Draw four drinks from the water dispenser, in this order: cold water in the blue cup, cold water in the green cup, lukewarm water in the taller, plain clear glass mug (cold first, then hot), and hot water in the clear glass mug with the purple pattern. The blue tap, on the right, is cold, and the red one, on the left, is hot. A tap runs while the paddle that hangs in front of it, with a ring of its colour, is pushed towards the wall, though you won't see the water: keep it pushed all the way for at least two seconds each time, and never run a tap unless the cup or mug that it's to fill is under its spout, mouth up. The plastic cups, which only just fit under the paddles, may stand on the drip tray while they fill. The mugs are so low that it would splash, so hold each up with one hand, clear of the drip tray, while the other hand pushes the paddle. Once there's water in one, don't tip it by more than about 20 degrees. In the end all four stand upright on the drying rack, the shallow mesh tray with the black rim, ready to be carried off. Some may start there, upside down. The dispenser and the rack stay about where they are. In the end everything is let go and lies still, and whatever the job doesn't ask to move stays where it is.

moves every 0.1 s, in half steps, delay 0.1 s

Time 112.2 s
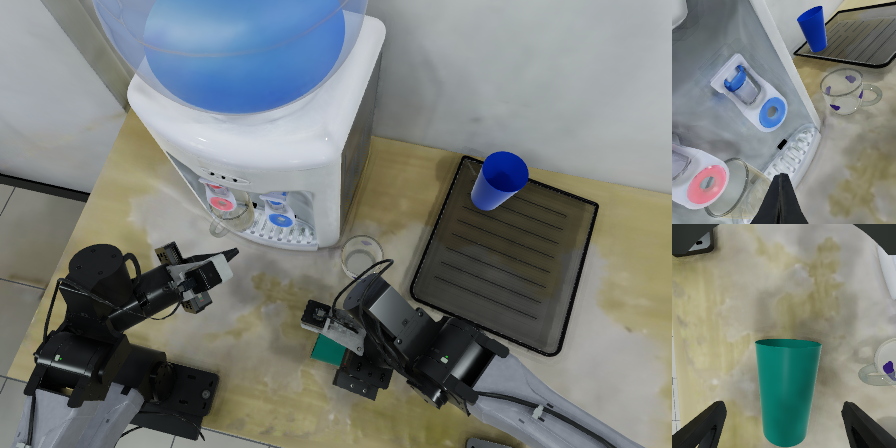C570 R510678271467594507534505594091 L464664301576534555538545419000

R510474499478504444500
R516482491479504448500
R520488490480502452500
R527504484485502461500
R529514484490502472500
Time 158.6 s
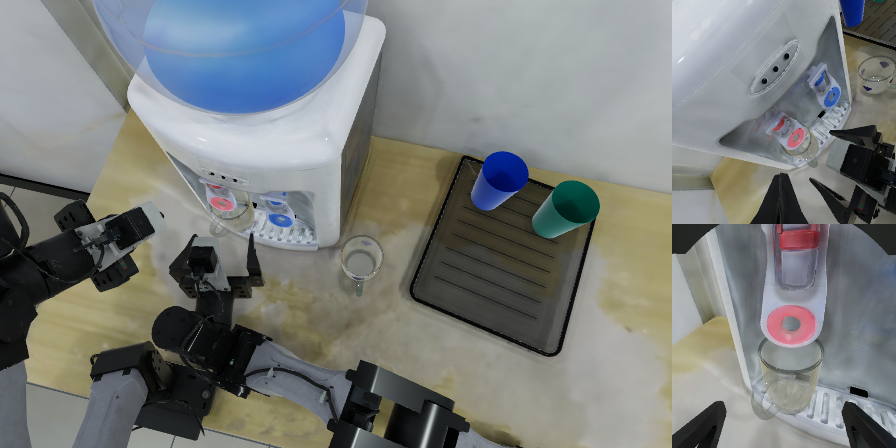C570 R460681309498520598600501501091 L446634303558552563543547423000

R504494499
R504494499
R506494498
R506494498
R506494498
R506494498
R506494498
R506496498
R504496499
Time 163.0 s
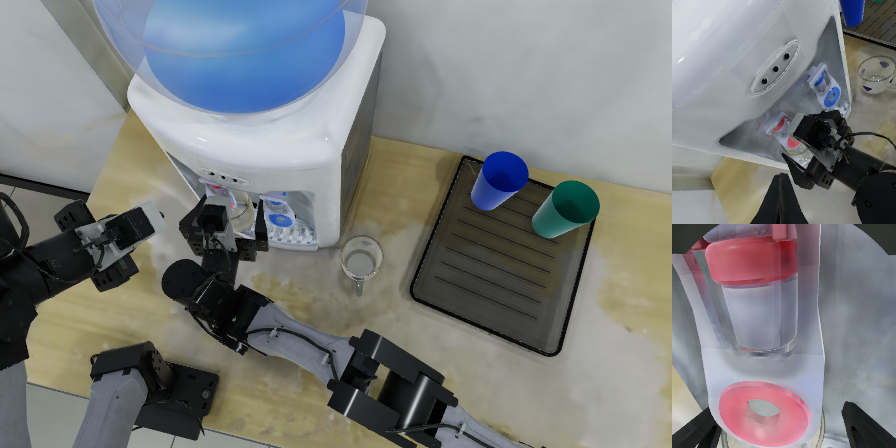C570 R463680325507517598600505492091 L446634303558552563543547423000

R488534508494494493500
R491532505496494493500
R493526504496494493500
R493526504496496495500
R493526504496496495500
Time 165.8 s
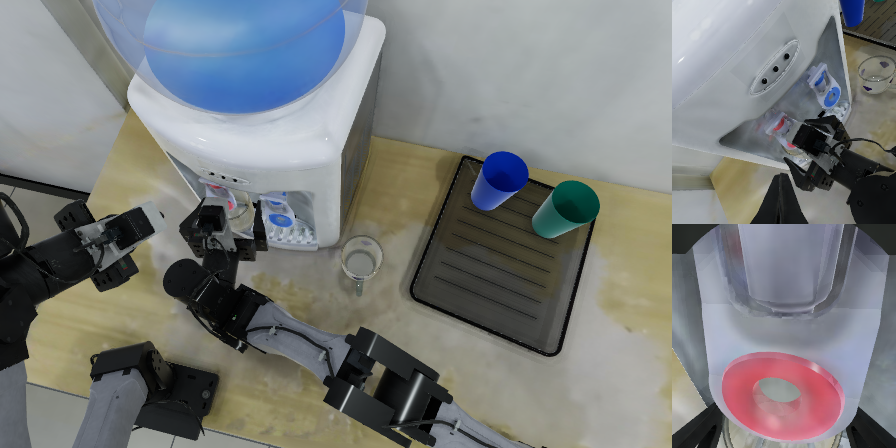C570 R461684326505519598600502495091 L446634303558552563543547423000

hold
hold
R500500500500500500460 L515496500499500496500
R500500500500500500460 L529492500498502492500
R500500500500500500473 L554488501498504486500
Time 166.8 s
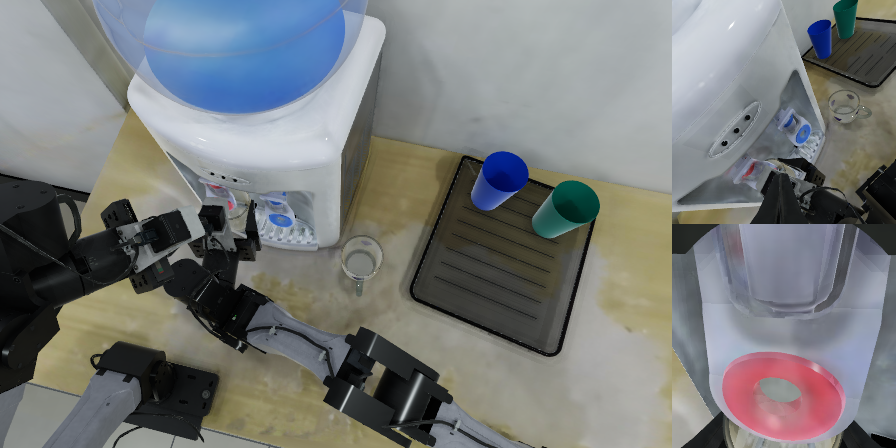C570 R461684326504519598600502495067 L462632300570548553537538416000

R499492490494500502490 L526492526498486484500
R500482479490500503490 L520494526499486488500
R496484466484500502490 L509500524500488492500
R497486453480500502490 L505500519500490494500
R494488443480500502490 L501502518501490496500
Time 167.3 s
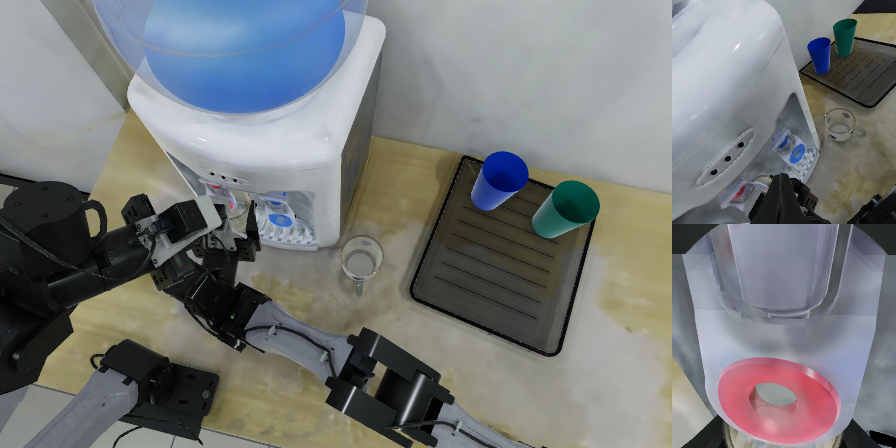C570 R462684325505523597600503494067 L467631302572544553542534416000

R489492432480498502490 L501504516501492498500
R489492426484496501490 L502504514501494498500
R491492426485496500490 L501506512
R494492421492498500490 L501506512
R497494418498498499490 L501506512
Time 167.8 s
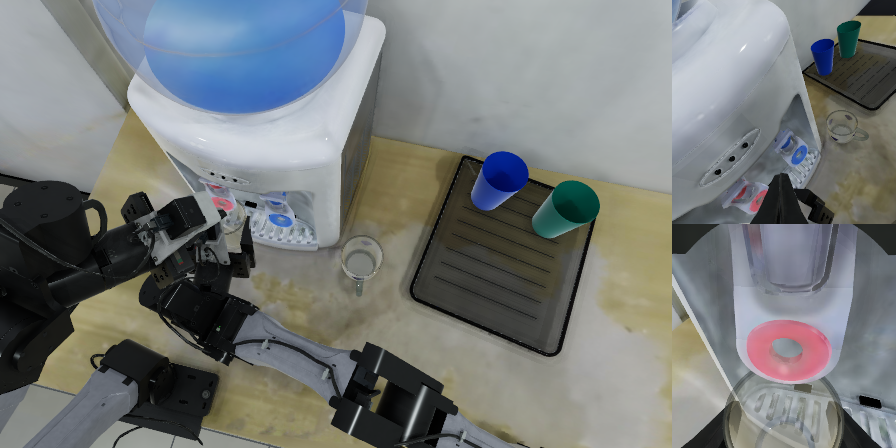C570 R460684316505532595600503494067 L467630302572544554543533416000

R506492411502498499490 L501504512
R516492408504496499490 L501504512
R543468425504494505490 L501504512
R565446444501488510490 L501504512
R571446463499488513490 L501504512
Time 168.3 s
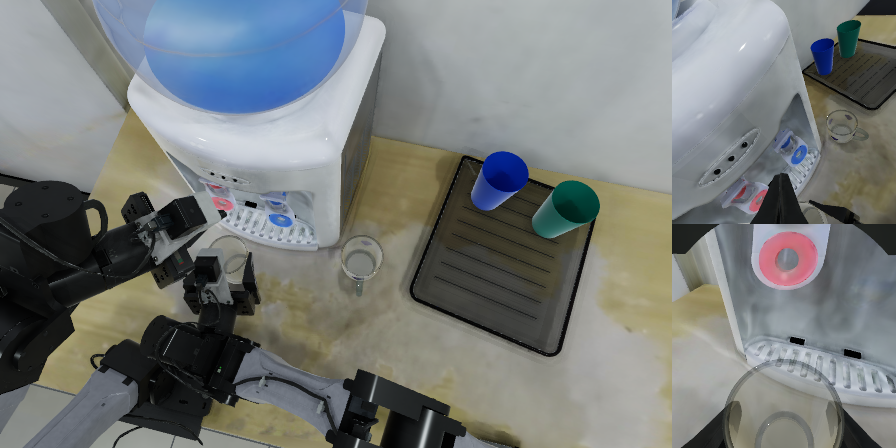C570 R465690300501535594600496500067 L467631302572544554544533416000

R562444464498484515490 L501504510
R560444462497482518490 L502500506
R555444466497484518490
R549442467499486517490
R539442475501488518490
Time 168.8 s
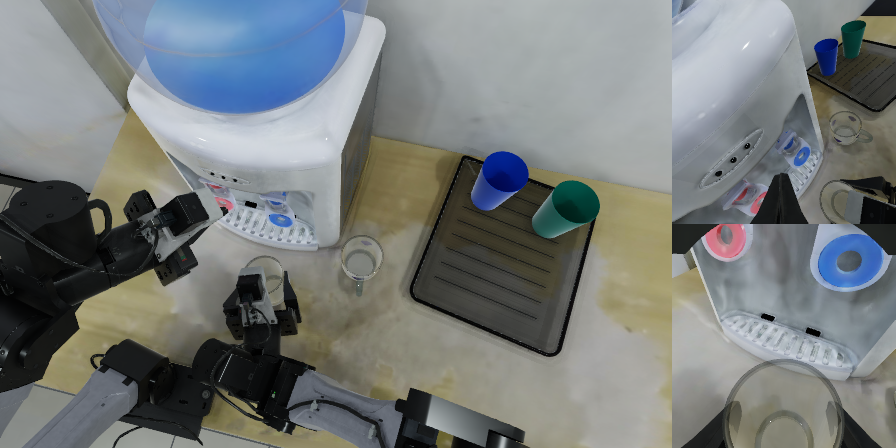C570 R479689293492542590599495512067 L467631303571543556545533417000

R537440477503490518490
R523440485505494519490
R507440504510498520490
R497440519512500521490
R497440526512502521490
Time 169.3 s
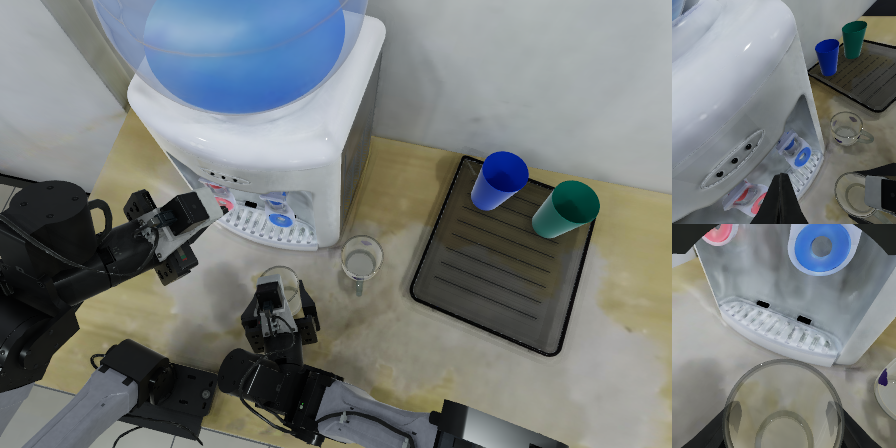C570 R483689290486545588598495518067 L467631304571543556545533417000

R499444527514502519490
R498446523514502519490
R493450521514502519490
R493454521513502517490
R493458519511504516490
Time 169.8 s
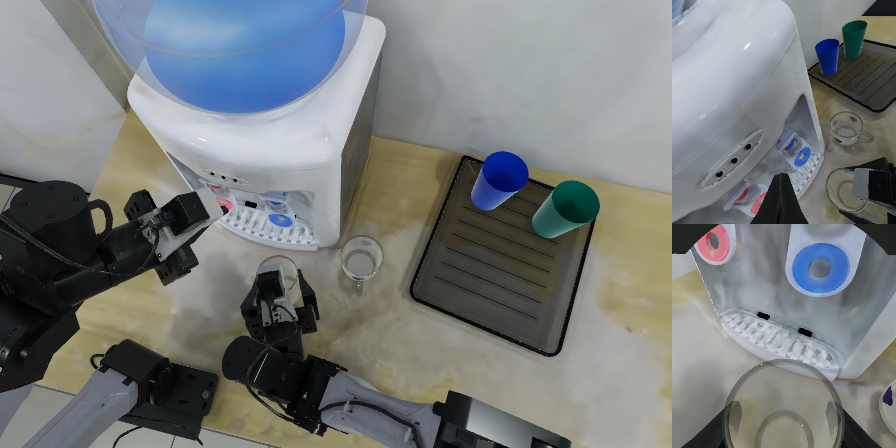C570 R483687294485543589598497518067 L467631304571543556545533417000

R494460516511504516490
R495462512511504516490
R492460509511504516490
R492460509511504516490
R494462508511504516490
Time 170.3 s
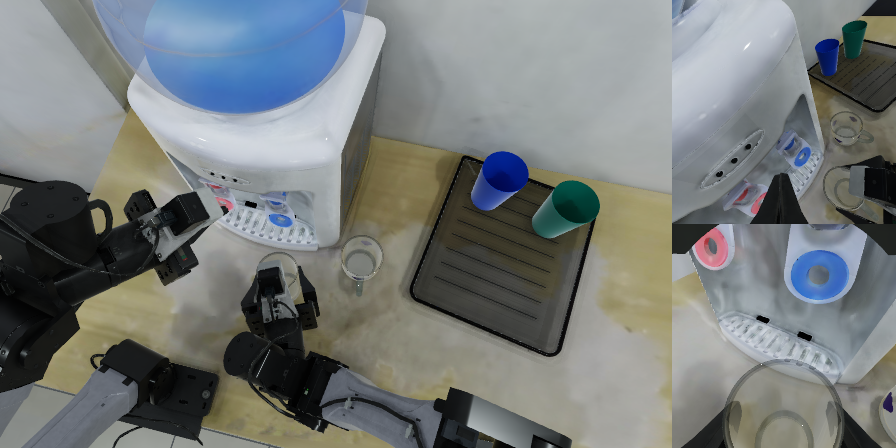C570 R483687295485543589598497518067 L467631304571543556545533417000

R494462508511504516490
R494462508511504516490
R494462508511504516490
R494462508509504516490
R494464508509504516490
R494464508509504516490
R494462508509506516490
R496462507511506516490
R496462507511506516490
R496462507509506516490
R496462509509506516490
R496462507511506516490
R496462507511506516490
R496462507509506516490
R496462507509506516490
R496462507511506516490
R496462507511506516490
R496462507509506516490
R496462507509506516490
R496462507511506516490
R496462507511506516490
R496462507509506516490
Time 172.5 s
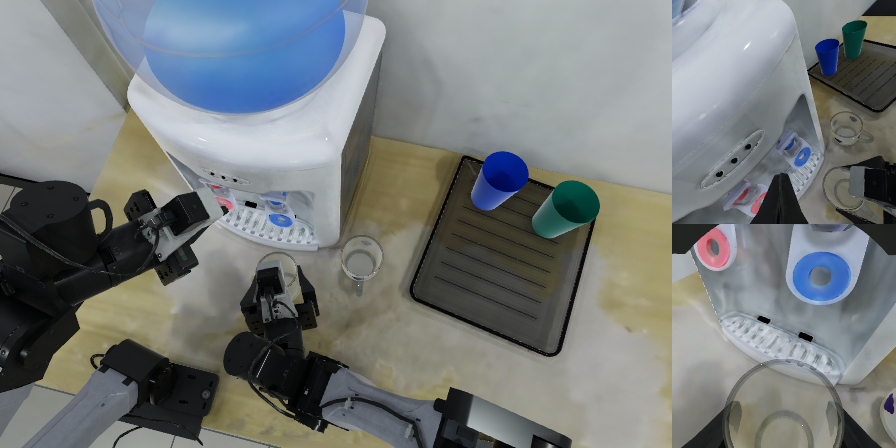C570 R483687295484543589598497519067 L467631304571543556545533417000

R496462509511506516490
R496462507511506516490
R496462507509506516490
R496462509509506516490
R496462507511506516490
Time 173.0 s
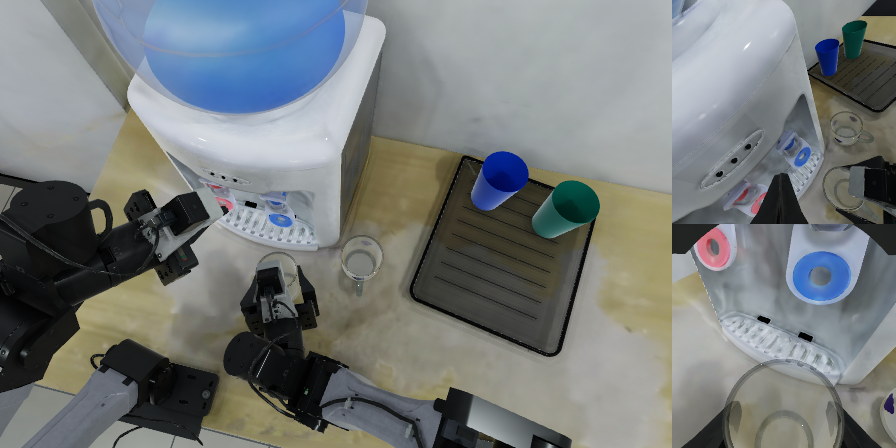C570 R483687295484543589598497519067 L467631304571543556545533417000

R496462507511506516490
R496462507511506516490
R496462507509506516490
R496462509509506516490
R496464507509506516490
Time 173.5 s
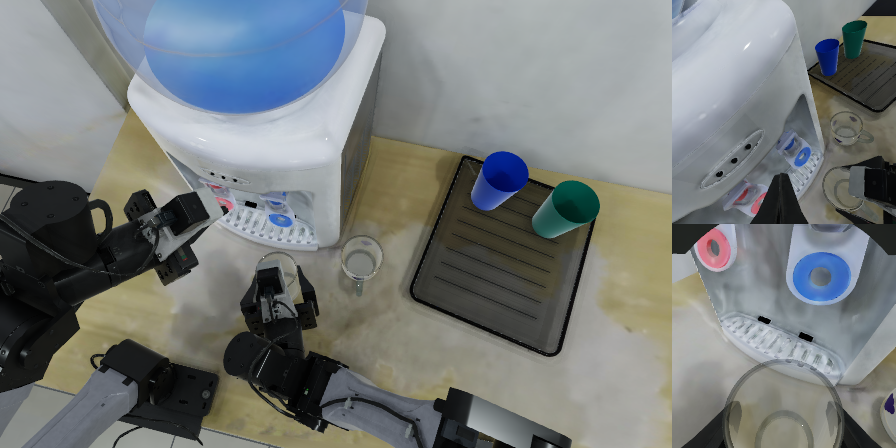C570 R483687295484543589598497519067 L467631304571543556545533417000

R496464507509506516490
R496464507509506516490
R496464507509506516490
R496464507509506516490
R498466507508504514490
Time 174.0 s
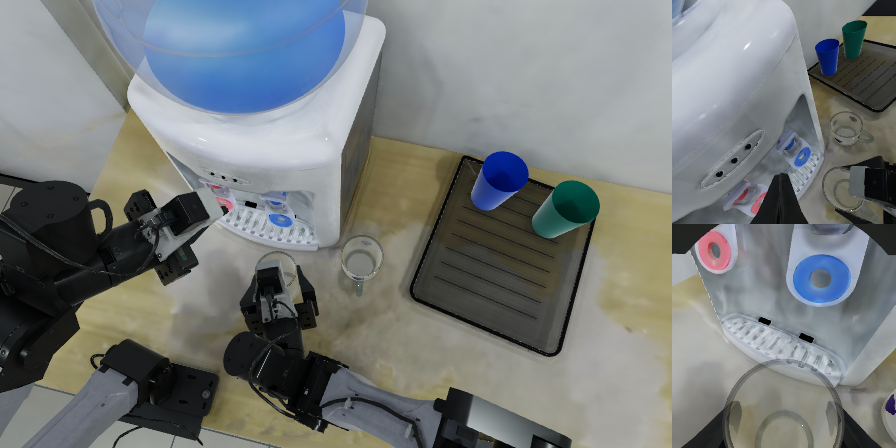C570 R482686295483542589598499519067 L467631304571543556545533417000

R500470506507504510490
R501476504506504507490
R503480503505504505490
R503482503503504503490
R503484503
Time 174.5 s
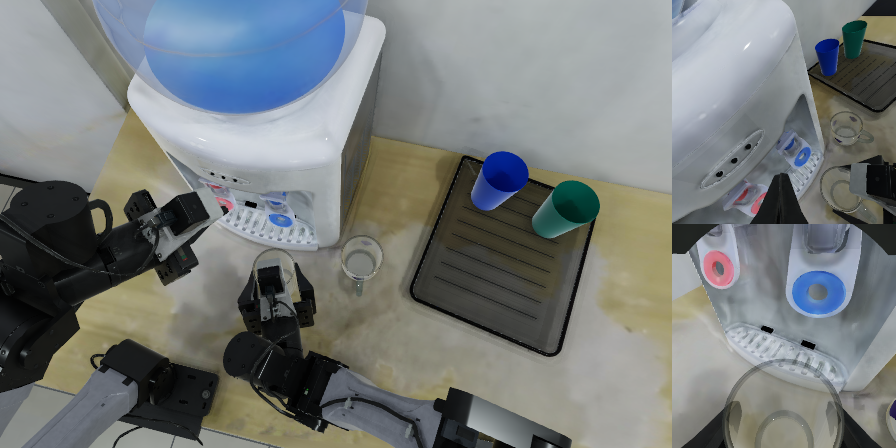C570 R482684296483539590598502518067 L467631304571543556545533417000

R502486501
R504486501
R504488501
R504488501
R504488501
R504488501
R504488501
R504488501
R502488501
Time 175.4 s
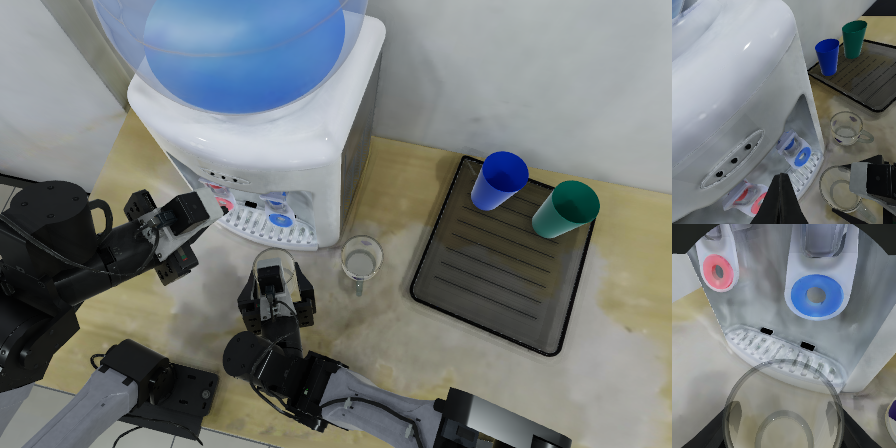C570 R482684296484539591599502517067 L467631304571543556545533417000

R502490499
R500490500
R501490512 L498516501502502501500
R503490524 L498532499504502501500
R504492534 L497560497508504500500
R502496537 L497568497514508498500
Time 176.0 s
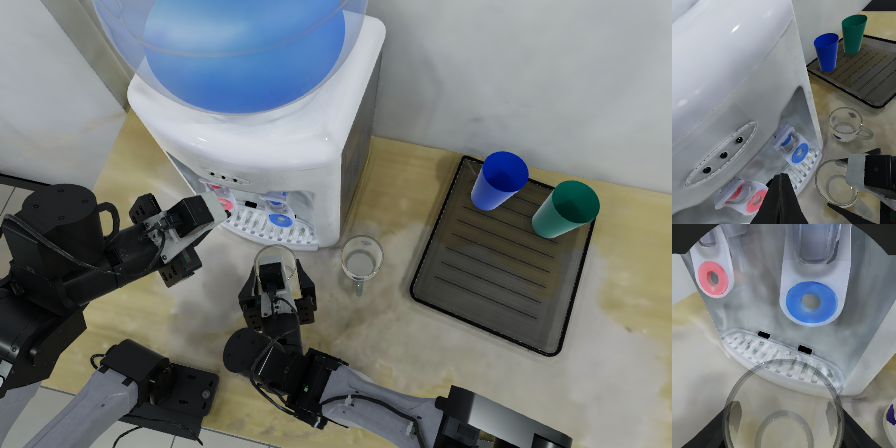C570 R483683299486538591599503514067 L467638303570545555545532417000

R495500526 L499550498516508498500
R490504522499492498490 L500544500520510496500
R485508521499490498490 L502544499521512494500
R485512521497490497490 L499546496519510495500
R489510526499490498490 L500548494520512496500
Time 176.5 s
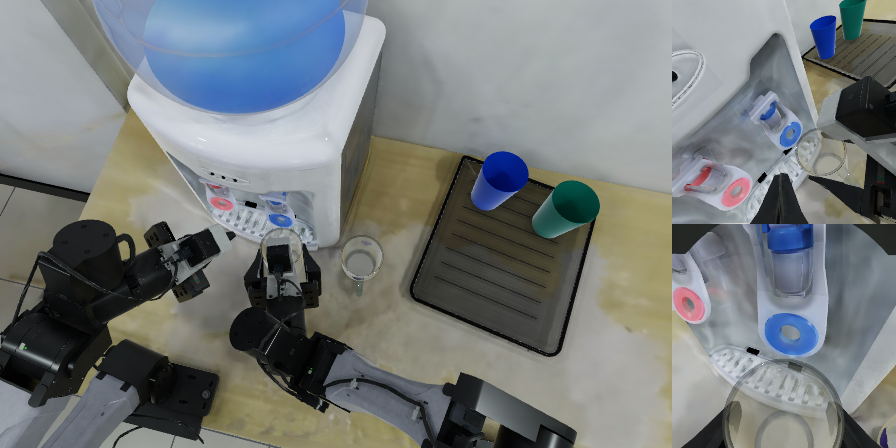C570 R485680304487537592599503512067 L465652302572541557544536418000

R489510528501490496490 L500544492522514496500
R488512518499488496490 L500528494518512497500
R487508518501488498490 L506522498516510498500
R487504520506488498490 L513516502515512496500
R484506523513490501490 L522514510512510497500
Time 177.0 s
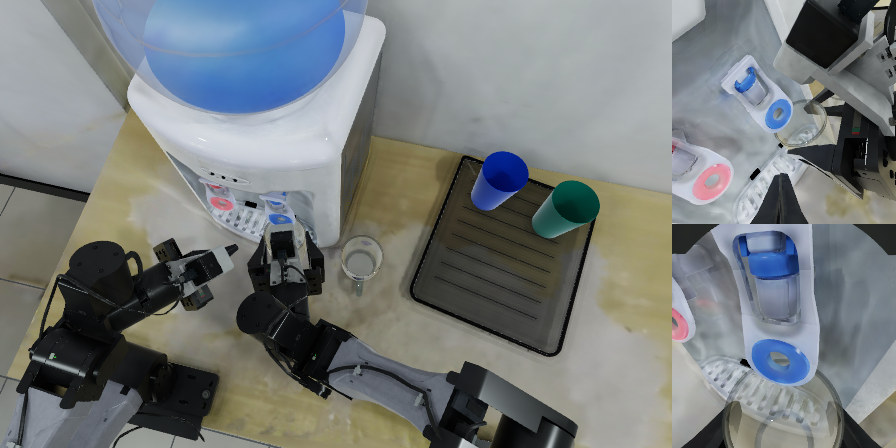C570 R486679309487535593599503512067 L464663301574536557542541419000

R484512523519490501490 L528502517510508497500
R483512519519490501490 L528486519510506497500
R484510517521492500490 L519488524506500498500
R488510516523492500490 L511492524504496499500
R492512515521492500490 L506494521502494499500
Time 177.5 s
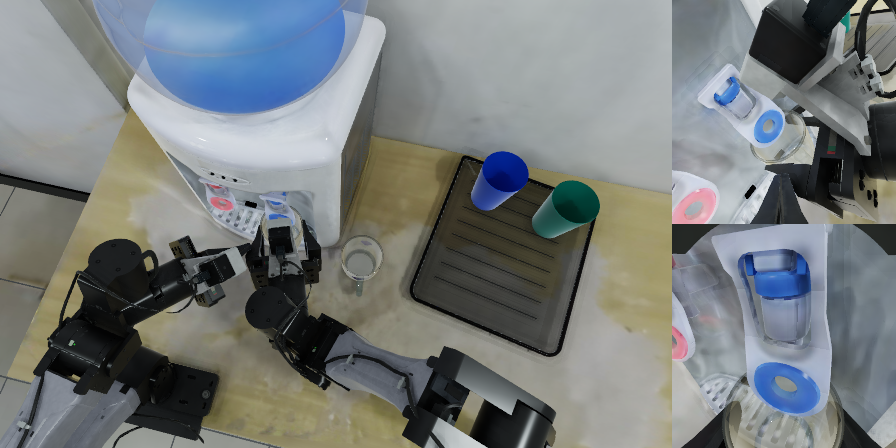C570 R484679314486525596599503514067 L469664303577533554538544419000

R494512514521494500490 L504496515
R496510514521494500490 L499496513
R499510513518494499490 L496496509
R501510512516494499490 L496500509
R500506506510492499490 L498500507
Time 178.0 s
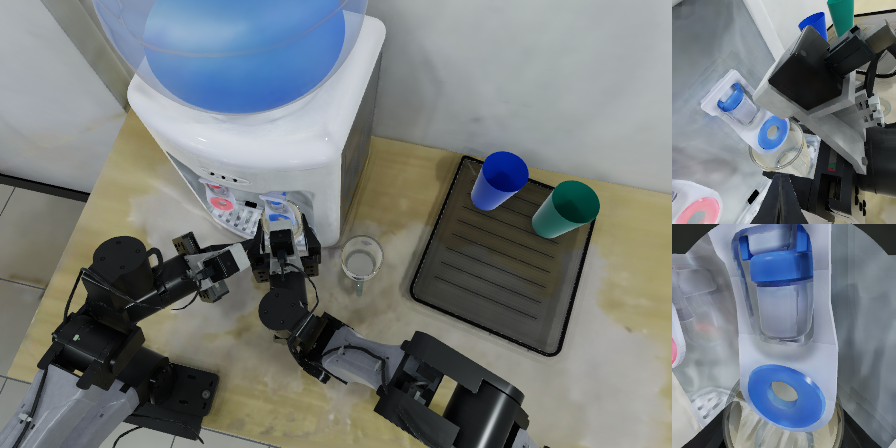C570 R484680318486513598599503513067 L470663304577533555538545419000

R496506501508492498490 L498500507
R493510496503490497490 L498500507
R490516494503490495490 L498500507
R490518494501490496490 L498500507
R490520494500490494490 L498500507
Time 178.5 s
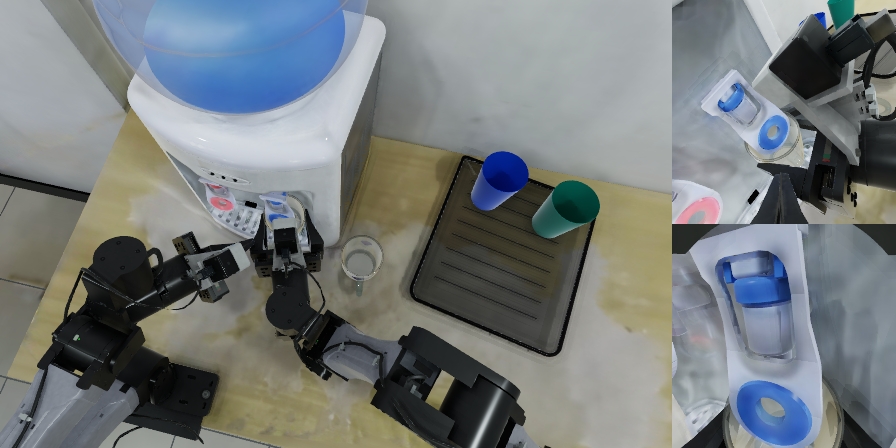C570 R485678319487509599599505513067 L470663304577533555539545419000

R490522494500490494490 L497500505
R490522494500490494490 L497500505
R490522494500490494490 L497500505
R490524494498490494490 L498500507
R490524494498490494490 L498500507
R492522494498490494490 L497500505
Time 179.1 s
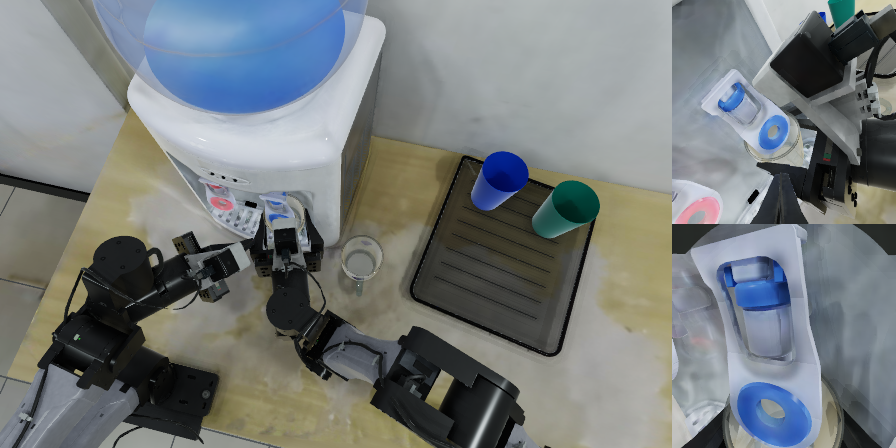C570 R485678319487509599599505513067 L470664304577533555539545419000

R492522494498490494490 L497500505
R492522494498490494490 L497500505
R492522494498490494490 L497500505
R492522494498490494490 L497500505
R492522494498490494490 L497500505
R493520496498492494490 L497500505
R493514498499494496490 L499500504
R496504499
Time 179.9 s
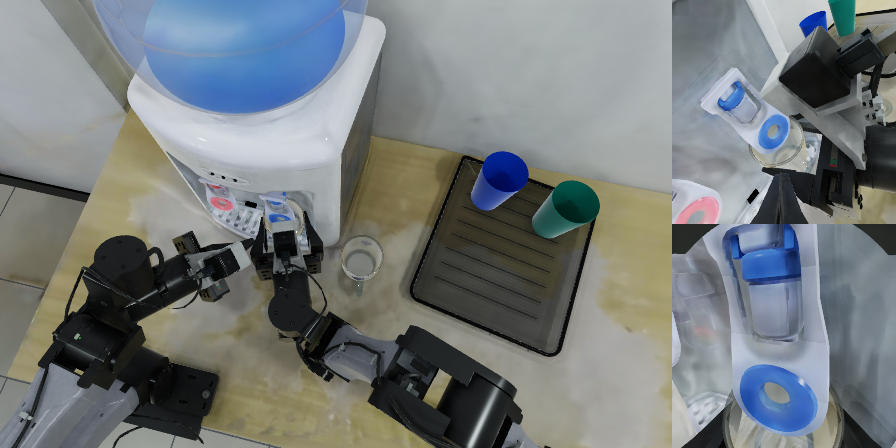C570 R485681318484510598599503515067 L470664305577533555539544419000

hold
hold
hold
hold
hold
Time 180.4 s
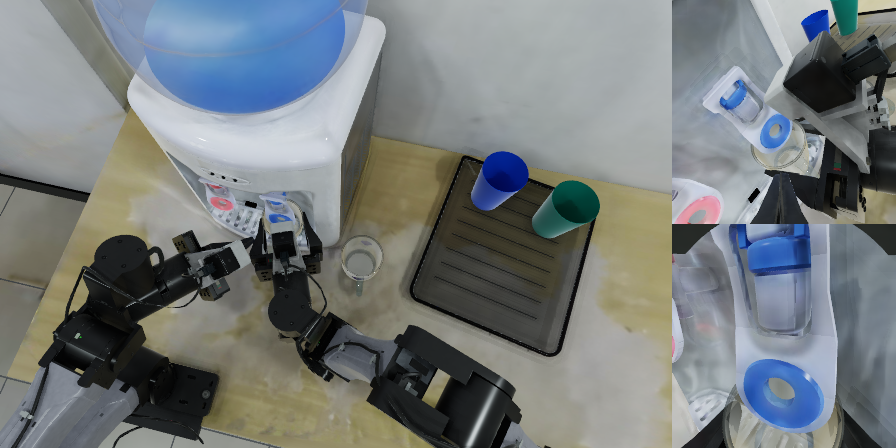C570 R484681318483510598599502517067 L469664305576533556540544420000

hold
hold
hold
hold
hold
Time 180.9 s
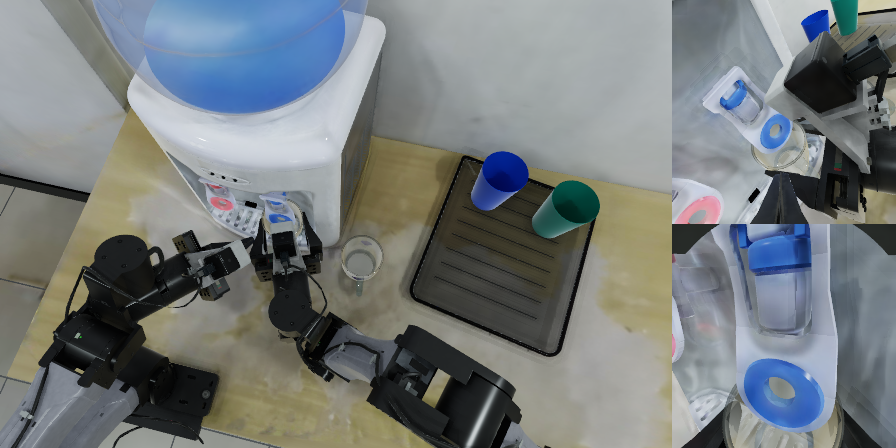C570 R484681318483510598599502517067 L469664305576533556540544420000

hold
hold
hold
hold
hold
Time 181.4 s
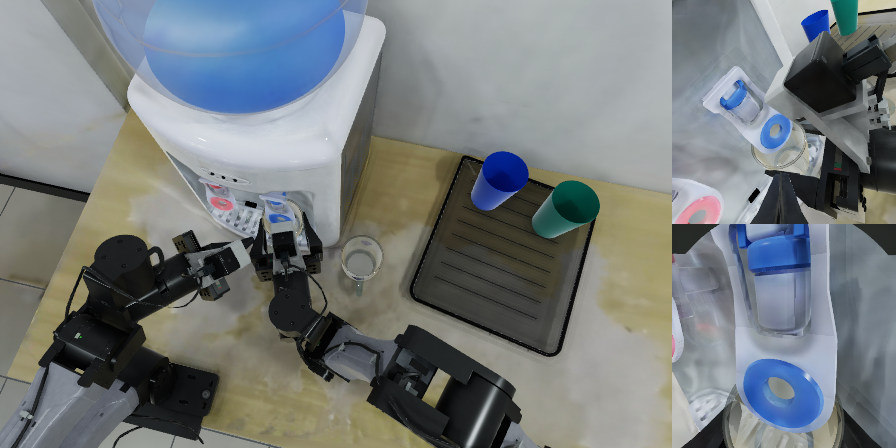C570 R484681318483510598599502517067 L469664305576533556540544420000

hold
hold
hold
hold
L509498508
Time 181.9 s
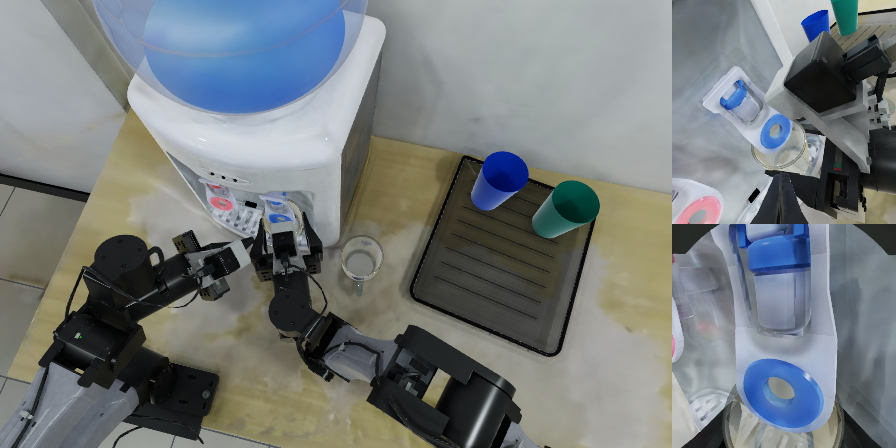C570 R484681318483510598599502517067 L469664305576533556540544420000

L519498517502500499500
L528496525504500499500
L532490531507500496500
L530482533511498495500
L531478535514498492500
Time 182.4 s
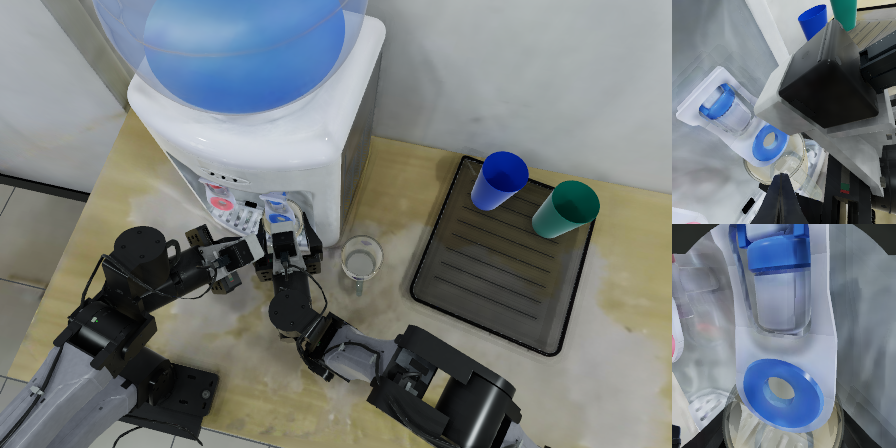C570 R484681318483510598599502517067 L474666309577535554538543418000

L528476534514498492500
L522474533514498492500
L517474531512498492500
L513474530512498492500
L510472522512500492500
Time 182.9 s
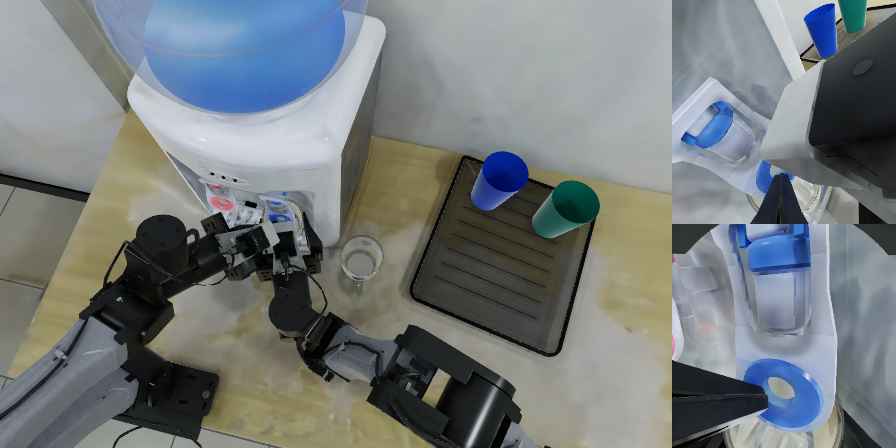C570 R484681318483510598599502517067 L478668314577533555539544419000

L508472521512500492500
L508472521511500495500
L508474523511500495500
L507474525511500495500
L507474525511500495500
